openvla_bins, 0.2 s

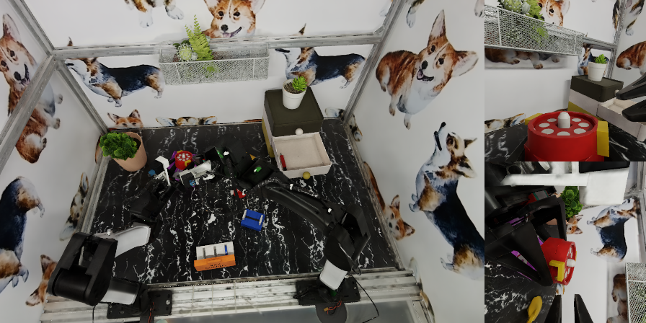R -139 -6 802, -76 -15 64, -20 -87 -45, 12. L -190 2 853, 50 -81 30, 84 37 -40, 56. Camera 954, -1 -56 -83

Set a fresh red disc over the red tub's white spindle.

128 128 128 128 128 128 32 128 128 128 128 128 128 116
